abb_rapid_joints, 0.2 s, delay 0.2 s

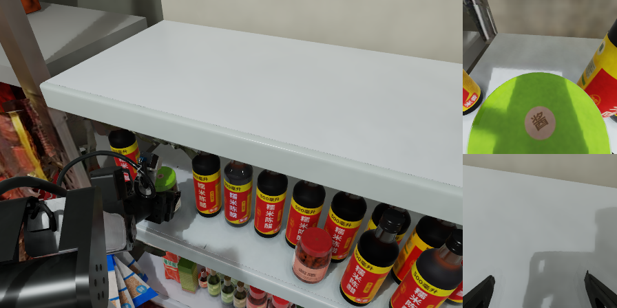R joints -19 67 103 -70 -15 -11, 274 -275 419, 85 -1 -52, 0 -100 1, 92. L joints 22 79 22 26 31 15, 351 282 92, 88 -19 -43, -19 -98 2, 71. Camera -132 39 638, 76 12 -64, 16 -99 0
T_ROB_R: MoveAbsJ [-18.8,66.7,102.7,-69.5,-15.3,-10.8], vmax, fine, tool0;
T_ROB_R: g_MoveTo 91.8;
T_ROB_L: MoveAbsJ [22.5,79.2,22.2,26.4,30.8,15.1], vmax, fine, tool0;
T_ROB_L: g_MoveTo 71.0;

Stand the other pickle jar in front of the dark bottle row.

T_ROB_L: MoveAbsJ [15.7,59.2,13.2,22.3,24.3,11.4], vmax, fine, tool0;
T_ROB_L: g_MoveTo 29.7;
